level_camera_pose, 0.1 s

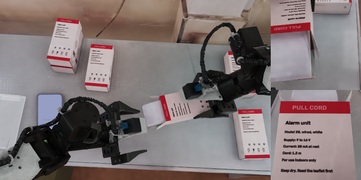R 149 687 198, -62 78 -14, -22 0 98, 65. L 7 692 129, 85 50 17, 16 6 -98, 94. Camera 801, 0 95 32, 100 0 0
R537672300438578486478500598065 L502673282585550517516506402094

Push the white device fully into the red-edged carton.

R537672300438578487478500598062 L509673281586549513511507401094
